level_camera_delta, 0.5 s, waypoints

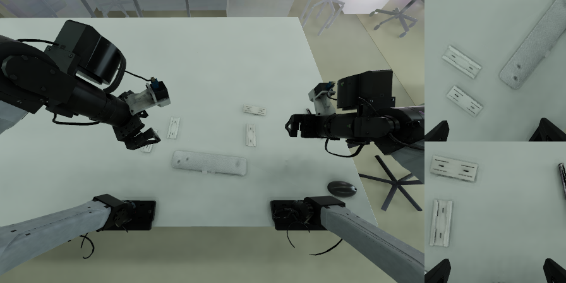R 301 405 211, 1 89 46, 100 0 -2, 94. L -178 341 177, 25 95 16, 51 1 -86, 91. Camera 558, 0 93 36, 100 0 0

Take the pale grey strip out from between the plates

done
